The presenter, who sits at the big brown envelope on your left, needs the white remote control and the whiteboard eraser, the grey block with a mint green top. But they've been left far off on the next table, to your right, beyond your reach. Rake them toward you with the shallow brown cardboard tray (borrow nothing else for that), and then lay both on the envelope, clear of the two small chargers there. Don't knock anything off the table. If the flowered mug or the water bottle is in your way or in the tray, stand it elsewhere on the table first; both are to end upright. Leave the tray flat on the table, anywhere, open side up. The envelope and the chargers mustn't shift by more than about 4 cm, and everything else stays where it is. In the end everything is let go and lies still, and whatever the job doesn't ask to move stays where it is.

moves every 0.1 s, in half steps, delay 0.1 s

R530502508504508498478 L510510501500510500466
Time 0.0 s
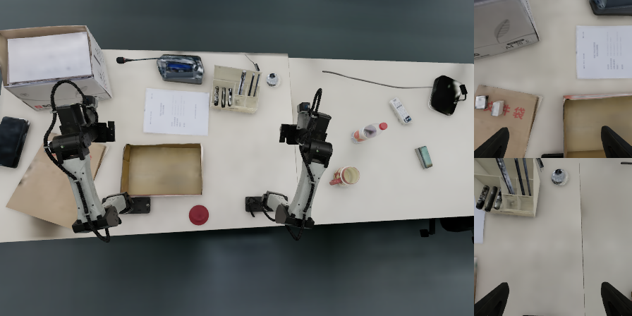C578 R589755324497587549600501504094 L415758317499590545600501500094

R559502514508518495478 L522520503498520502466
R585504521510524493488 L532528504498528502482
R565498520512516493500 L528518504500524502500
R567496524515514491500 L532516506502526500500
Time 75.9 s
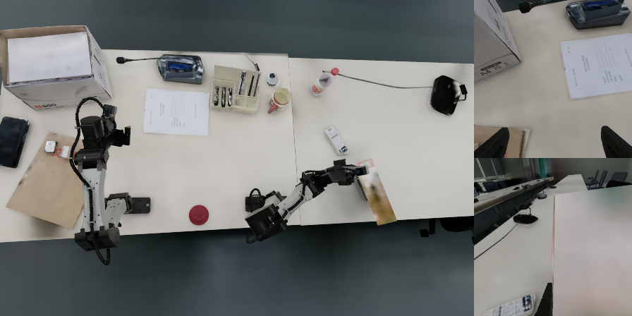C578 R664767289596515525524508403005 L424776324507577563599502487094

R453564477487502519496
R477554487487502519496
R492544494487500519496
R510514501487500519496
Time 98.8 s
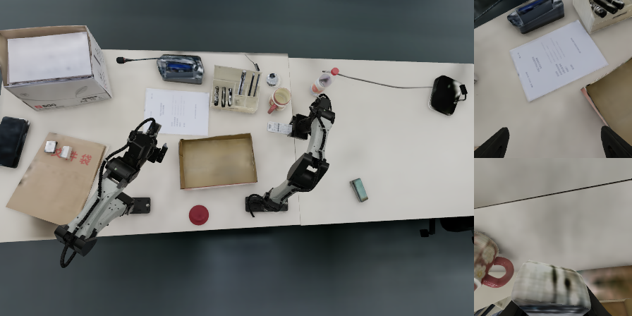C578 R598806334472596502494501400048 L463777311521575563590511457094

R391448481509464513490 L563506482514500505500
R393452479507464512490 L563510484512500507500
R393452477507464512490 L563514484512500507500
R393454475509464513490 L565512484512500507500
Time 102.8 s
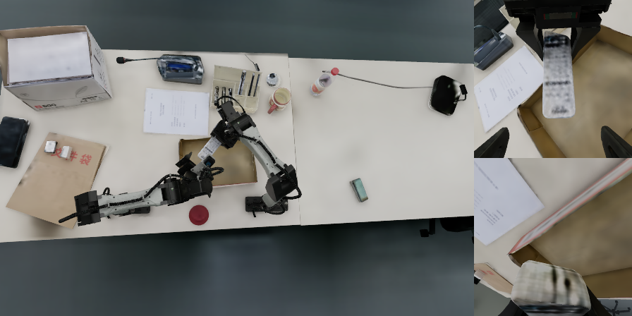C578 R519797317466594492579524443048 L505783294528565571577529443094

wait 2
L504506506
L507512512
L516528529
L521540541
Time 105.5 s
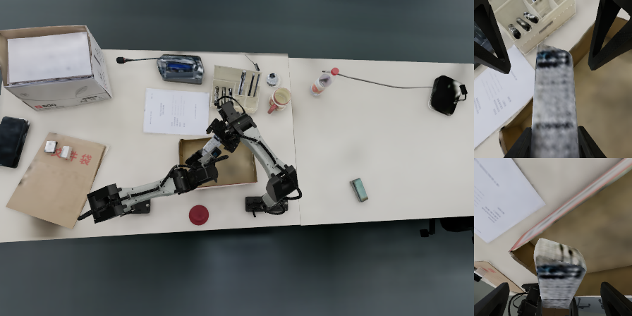C578 R519796317464593492578525443093 L511797304528567569576529441047

R538486534500498496500 L468472474502496494490
R557480546 L442466464502494494490
R582494537496492494500 L418470469499492492490
R591512520491486489500 L403484478496490496490
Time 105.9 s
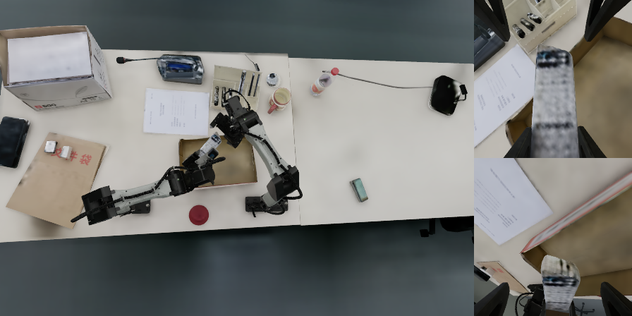C578 R525790325462593499576530442093 L505792301529566569576528442047

R592524504487480489500 L398496490494490498490
R591526492487476489500 L398506500490488499490
R591528486489474489500 L399510506488490497490
R587530479489474491500 L409512506488494497490
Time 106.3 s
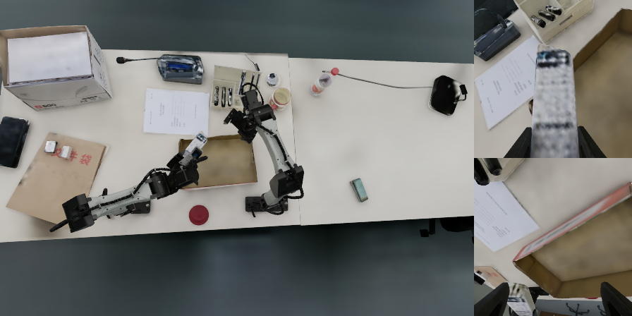C578 R539791327466594496579526445093 L490789302525566570581525447047

R590534472489472489500 L412516502486496499490
R594538464489472489500 L416516499486498499490
R595534460489474489500 L420516497486500499490
R599528460491474489500 L418518493488500499490
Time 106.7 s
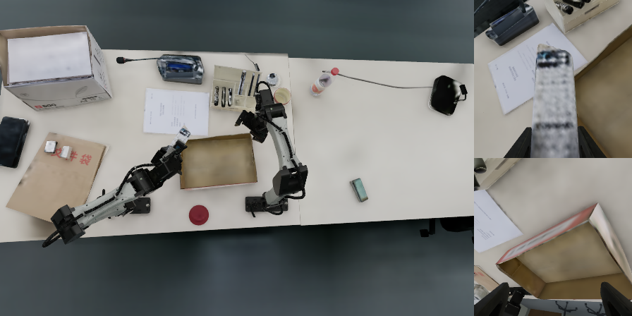C578 R552795327469595491584524451093 L474789306521569569586521453047

R599520458493472490500 L420520491488500499490
R597516458493472490500 L425522487488502499490
R595518454491472489500 L429522485488502497490
R597518452491472489500 L431522484488504497490
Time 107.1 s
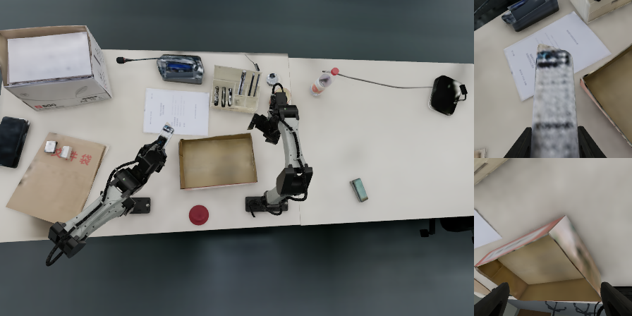C578 R566797325472596490588521458093 L459790307517571568589518459047

R593518450489472489500 L439522482488504497490
R593516448489472491500 L443522480490504497490
R593514448489470491500 L447524481490506495490
R590514446486470493500 L451524479490506495490
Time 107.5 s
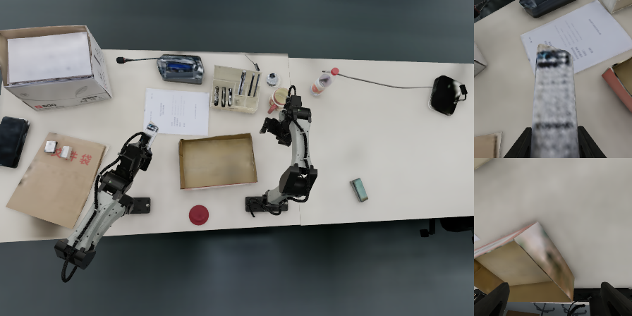C578 R581799323476597489592519464093 L445791307512573567592517466047

R590514444486470493500 L455524479492506496490
R588516443484470493500 L461522480494508496490
R584516443484472495500 L463522480494508494490
R584518441482472495500 L465522480496506494490
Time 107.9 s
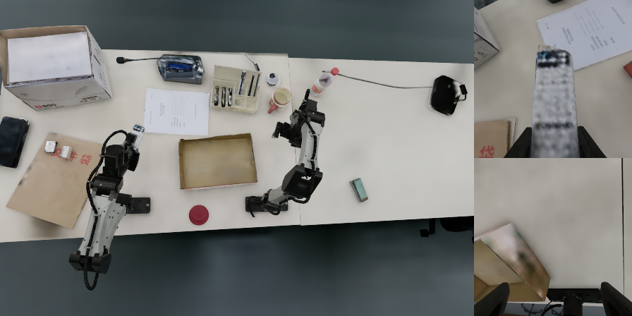C578 R595799320481598489595515472093 L432792305506575565595516472047

R586520441482472497500 L467520482496506494490
R582520443480472497500 L473520482498508494490
R582520445480470499500 L471518482499508492490
R583522447478470499500 L471520482499508492490
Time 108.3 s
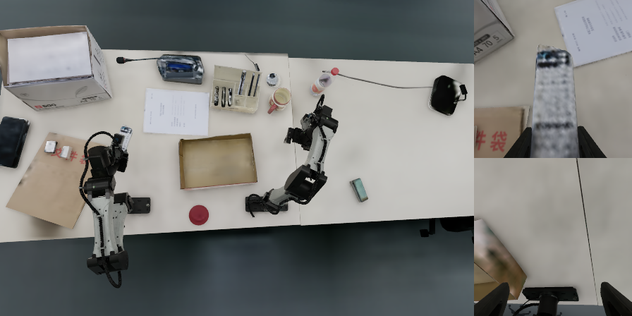C578 R609800315486598488597511479093 L422794303502576564596516479047

R581518451480472499500 L473520484499508492490
R585514453482472499500 L475518484501508492490
R585512451484472499500 L473518484503506490490
R583512453484472501500 L473518486503506488490
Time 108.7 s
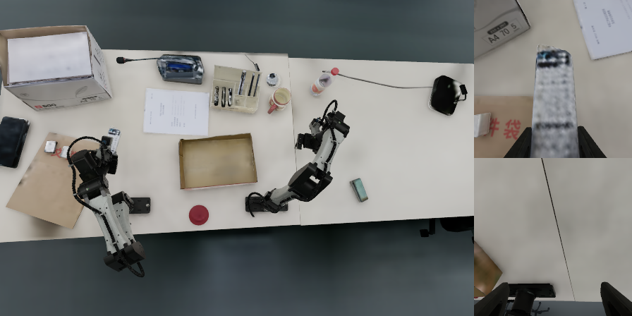C578 R622802311491598485599507486093 L411795300496577564598517486047

R583512453484472501500 L471516484503506488490
R583512455484472501500 L471514484505506488490
R581512455484472501500 L471508486507506488490
R583512453486472501500 L467500486511506491490
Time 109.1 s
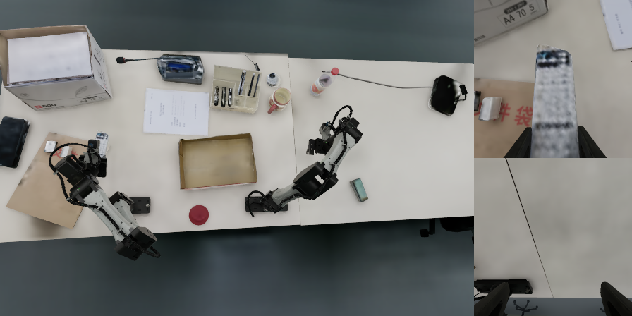C578 R636802307495598483600504494093 L400798295493578562599514494047

R583512453486472501500 L461494484515506491490
R581512455486472501500 L459488485516504493490
R583516457486472501500 L457484483518504495490
R585518457488472501500 L457486483520504493490
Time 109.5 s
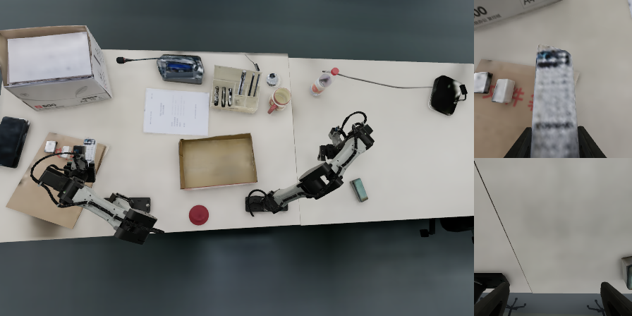C578 R649801302499598481600501502093 L389800289491579561599511501047

R585518457488474501500 L455484481520504493490
R587520455488474499500 L455486481520504493490
R587524457490472499500 L455488479522504495490
R585528457490472501500 L457490477522504495490
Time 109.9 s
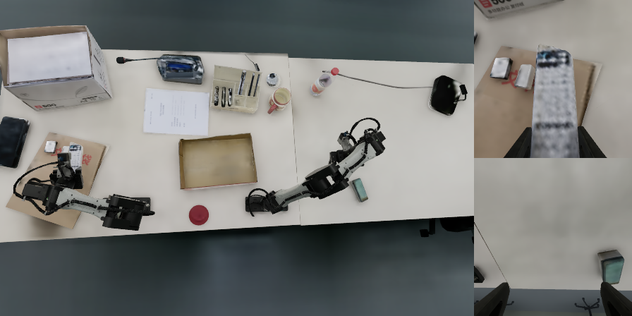C578 R662801296503598481599499510093 L377801282487577562599510507047

R585534455490474501500 L457494475522502493490
R585538455488474501500 L457494475522502493490
R581540455488474501500 L459496477522502493490
R579546455488474503500 L459500475524500494490
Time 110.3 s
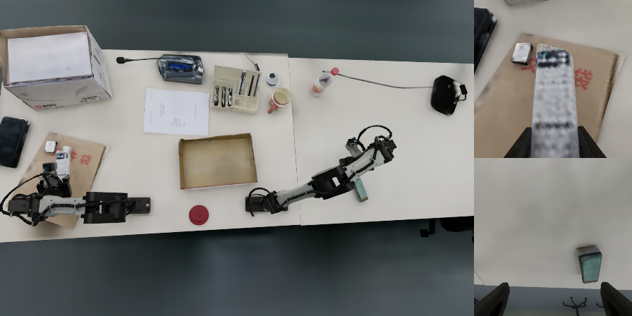C578 R674804291507598480598497519093 L366803273485576563599509512047

R575552455490476503500 L459506475525500492490
R571554454490476503500 L461508476525498492490
R561556458490478505500 L461512478525498492490
R557554461490480505500 L461516478524498494490
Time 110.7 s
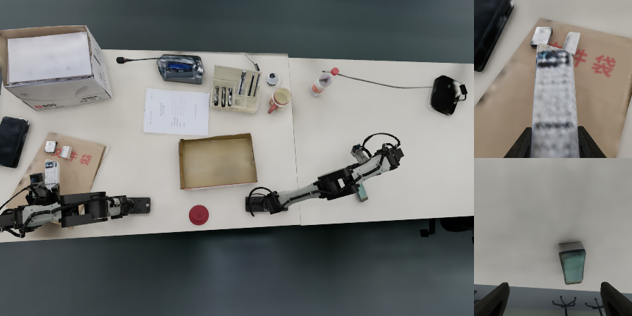C578 R684809285509598480596497526093 L357807265484575564598507516047

R550554465490480505500 L457520477524498494490
R540550468490484505500 L459528479524496496490
R530544472490486505500 L461530486522496497490
R521536477492490505500 L476518498522498497490
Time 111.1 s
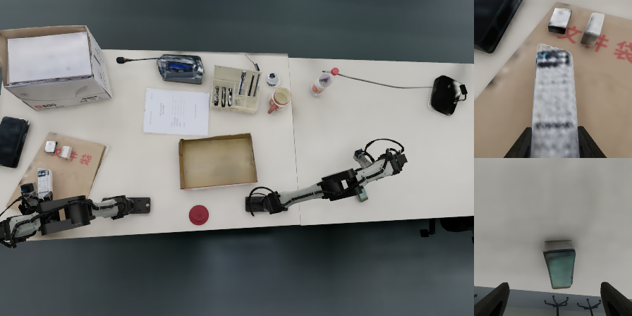C578 R690813282510597479595497532093 L349815257484574566598503520047

R515530481492492505500 L484520507522500499490
R511528483492494505500 L489520513520500499490
R507530484492494505500 L491524513520498499490
R505530482492496505500 L497512518520498497490
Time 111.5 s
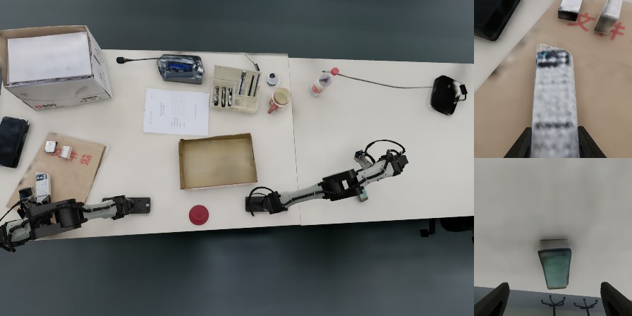C578 R691813282511597480594496534093 L346820255484573566598504520047

R505530482492496505500 L501510520520498497490
R503528484492496505500 L507510522520500497490
R501518488494498506500 L510514525520500495490
R498508494 L514518525520500493490
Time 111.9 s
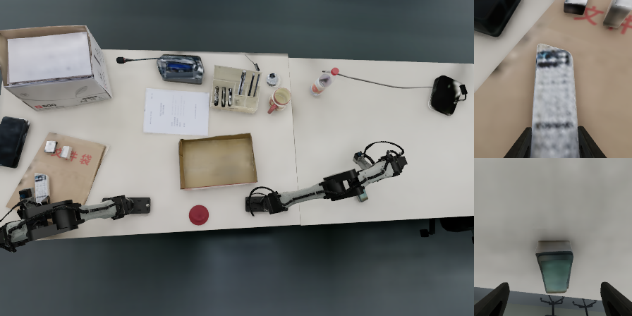C578 R692817280509597477594500535093 L344822254482572567598506520046

L517522523519498491490
R498496500 L519526521517500491490
R498494500 L523530519515500491490
R498496500 L525530520513500489490
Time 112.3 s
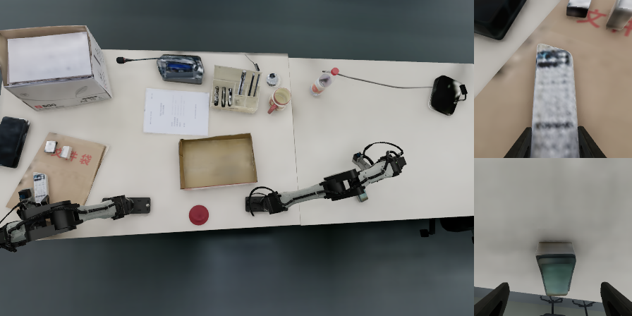C578 R692817280509597476593500536093 L343822255481570569598507521046

R498496500 L525528518511500489490
R496498500 L525526518511500489490
R496498500 L527526516509500489490
R496498500 L527526516509500489490
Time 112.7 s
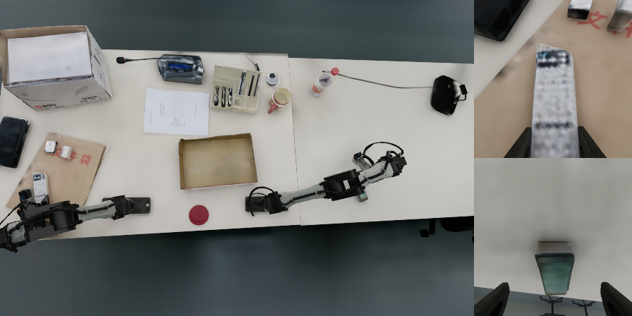C578 R693817280509597476593500536093 L342823255480569570597507521046

R496498500 L527526516509500487490
R496498500 L527524514507502486490
R496498500 L525520510503502486490
R496500500 L525520510501502486490
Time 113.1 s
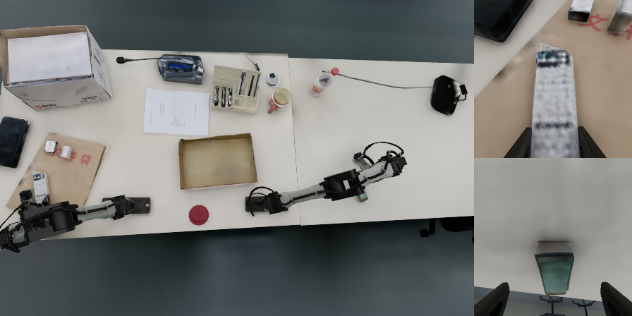C578 R692817280509597476593500536093 L343823255479566572597507522046

L525520510501502486490
L525520510501502486490
L525520510501502486490
R498508500 L525520510501502486525
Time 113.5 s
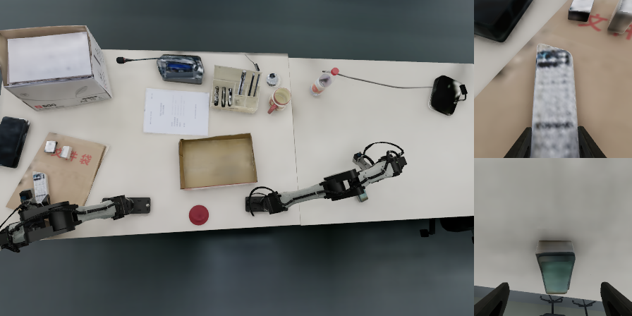C578 R692817280509597476593500536093 L343823255479566572597507522046

R500514500 L525520510501502486525
R502532500 L525518510503502486522
R504546498500498500500 L513500511504502494500
R504552498 L503486510
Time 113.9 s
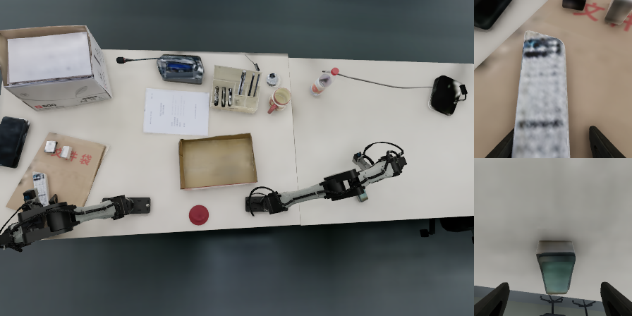C578 R692818280508597476593501536093 L345828255483569571598502522070

R508552499 L503486510
R512548501 L503488510
R514546501 L501488508
R512546501 L502488506
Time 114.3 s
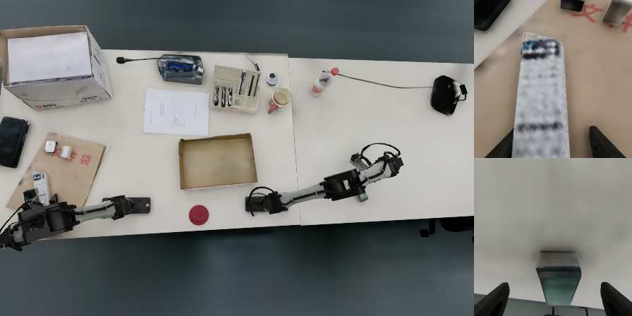C578 R692822280508597476594501535093 L346828256484568571598501521071

R510544501 L500488504
R508538499 L498488504
R508538499502496498500 L498490502
R506538498 L496492500
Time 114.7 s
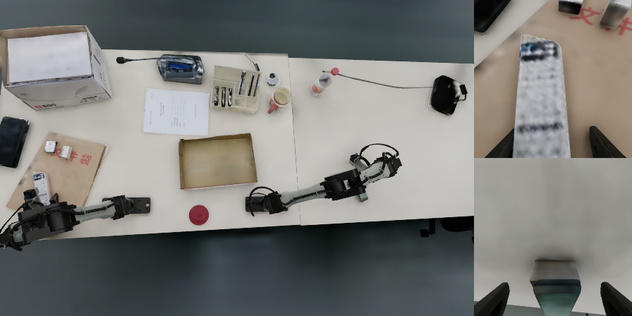C578 R693825280509597476593501536093 L346827257485568572598500521071

R506536498 L496492500
R506530500 L496494500
R508524503 L496494498
R504524502 L496496498
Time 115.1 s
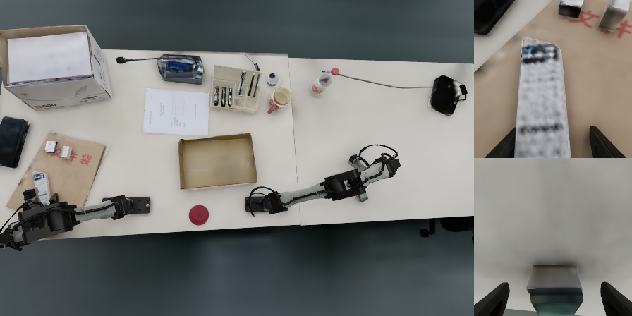C578 R693827279509597476593500536093 L346826257484567573598500521071

R502524502
R502524500
R502520500
R502514502
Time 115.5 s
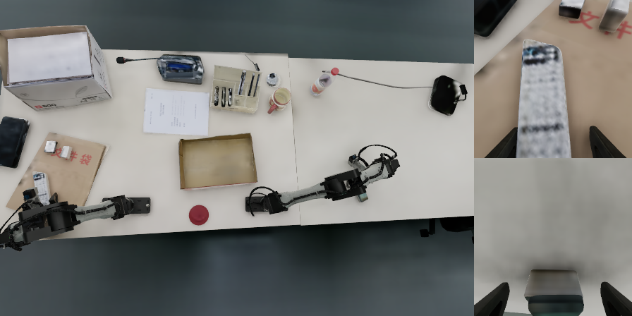C578 R693829279509597476593500537093 L346826257484567572598501521071

R504506502
hold
hold
hold
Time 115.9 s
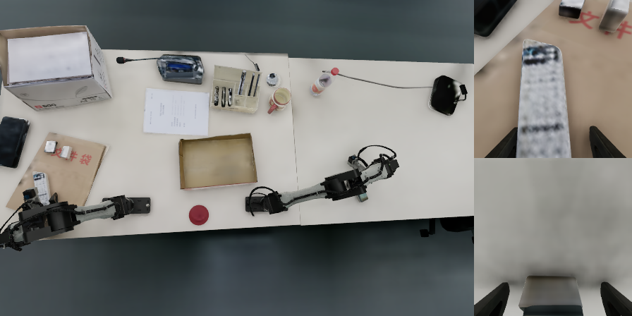C578 R694830279510597476593500537093 L346826257484567572598501521071

hold
R498500500500500502460
R498498500500500500460
R498498500500500502460
